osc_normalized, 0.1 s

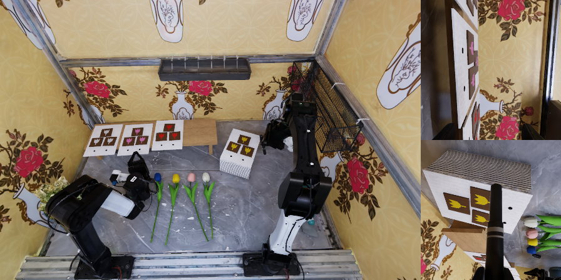R 381 -308 248, 29 35 -89, -94 30 -19, 15. L 390 226 144, 95 30 -1, 2 -1 100, 60. Camera -132 -97 878, 64 0 -76, -2 -100 -2

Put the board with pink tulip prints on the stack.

[0.005, -0.005, -0.002, -0.006, -0.005, -0.001, 1.00, -0.002, -0.002, -0.011, -0.005, 0.007, -0.009, -0.29]
